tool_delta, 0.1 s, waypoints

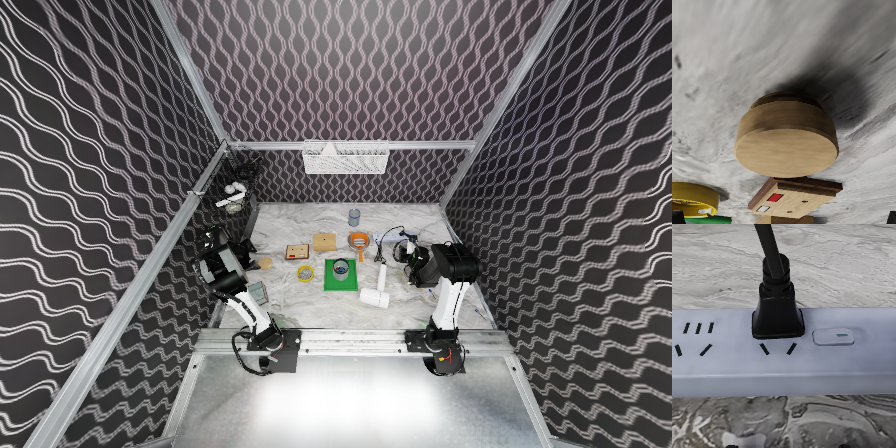R 349 875 548, -3 39 92, 100 0 4, 44. L -373 803 442, 38 91 17, -41 0 91, 92. Camera 887, -1 78 63, 100 1 0

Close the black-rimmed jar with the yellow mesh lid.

R537498480503519497501 L500500499500499501501
